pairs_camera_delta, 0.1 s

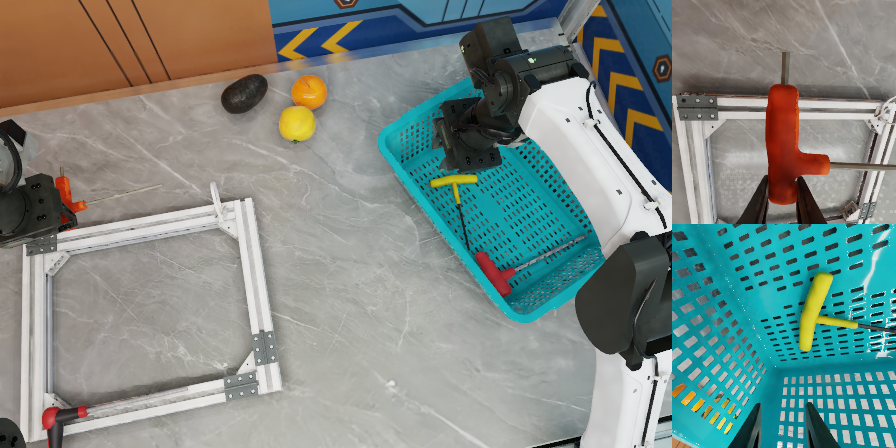R 164 -104 766, -25 22 94, 24 96 -16, 31. L -363 -4 662, 14 13 98, 95 -28 -10, 20. Camera 774, 1 -35 -94

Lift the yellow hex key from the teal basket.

R: position x=+8 y=+23 z=+25 rotation rx=-5.4 ry=+3.9 rz=+0.1 grip=-1 | L: position x=-10 y=+17 z=+34 rotation rx=-3.9 ry=-6.5 rz=+2.4 grip=-20
